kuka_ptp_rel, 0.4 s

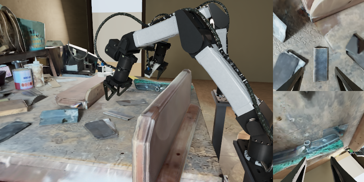R joints 9 99 73 -51 21 -67, 362 -287 111, 25 -33 -91, 91 -23 34, 53. L joints -28 133 116 -49 -3 -6, 488 27 85, 38 -14 -91, -36 -93 -1, 69. Camera 220 812 354, 20 -94 -29, -98 -21 0

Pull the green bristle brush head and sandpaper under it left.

R: GRIP(53.6)
L: PTP_REL {A1 -0.06, A2 -0.05, A3 -0.27, A4 0.15, A5 -0.24, A6 0.17}
L: GRIP(70.3)
